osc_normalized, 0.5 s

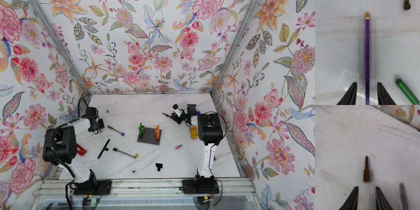R 480 -181 38, 49 71 -51, 82 -57 0, 27. L 384 370 40, 40 16 -90, 36 -93 0, 33. Camera -120 -61 901, 64 0 -77, -1 -100 0

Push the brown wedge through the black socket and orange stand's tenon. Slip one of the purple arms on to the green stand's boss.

[0.044, 0.058, -0.078, 0.001, 0.006, 0.002, 0.44, 0.026, 0.006, -0.093, -0.004, 0.002, 0.002, 0.30]
